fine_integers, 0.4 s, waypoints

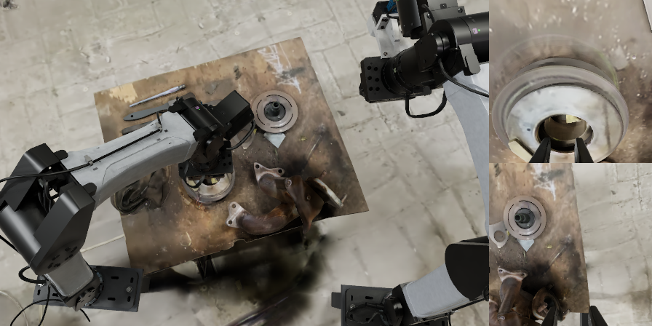R 364 -196 247, 26 14 -96, 22 -97 -9, 26. L 249 87 54, -1 0 -100, 17 -99 0, 21. Camera 30 5 844, 29 1 -96, 7 -100 1
36419,-19565,24731,-29780,-3154,-4163,2597,24885,8735,5438,-31274,-2706,159,2087

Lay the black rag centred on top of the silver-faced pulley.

36414,-19563,24733,-29778,-3156,-4171,2578,21690,17562,10295,-31446,-919,-615,9458
